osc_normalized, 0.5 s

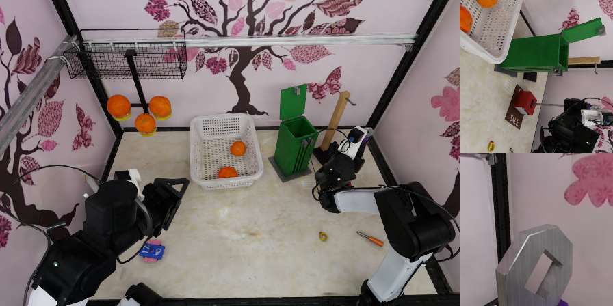R 420 -337 266, 64 -75 15, -76 -65 1, 24. L 180 187 368, 77 -49 -41, 23 -40 89, 59. Camera -139 77 873, 65 -1 -76, -2 -100 -1

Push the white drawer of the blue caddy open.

[0.000, 0.003, 0.002, 0.004, -0.004, -0.001, 1.00, 0.000, 0.000, 0.000, 0.000, 0.000, 0.000, -0.28]
